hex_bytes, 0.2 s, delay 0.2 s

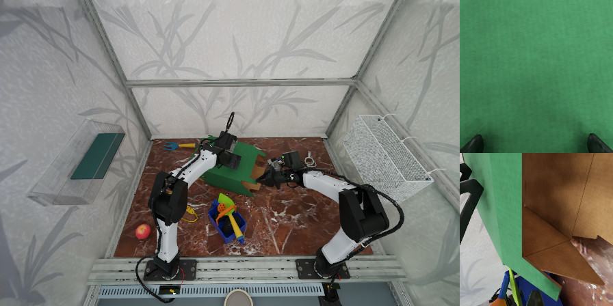R 129 757 474, -83 53 18, 52 85 -11, 0. L -5 742 584, 25 82 52, 91 0 -42, 83. Camera 882, 0 76 65, 100 1 0

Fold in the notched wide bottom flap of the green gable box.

7FF7FB7FF8008057F8FFF800800800800800800189
